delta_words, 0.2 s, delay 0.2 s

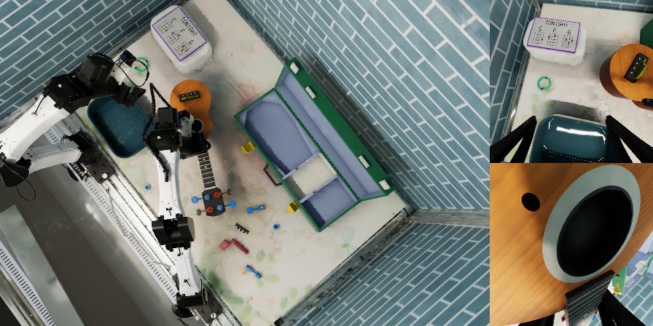R -141 1169 199, 43 90 8, 88 -43 18, 48. L -352 1073 391, 38 82 42, 74 0 -67, 94. Camera 1269, 0 99 13, 100 0 0

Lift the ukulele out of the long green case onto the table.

R left 16 down 38 near 14 tipnear 4 cw 8 tipright 2 close 43 L right 0
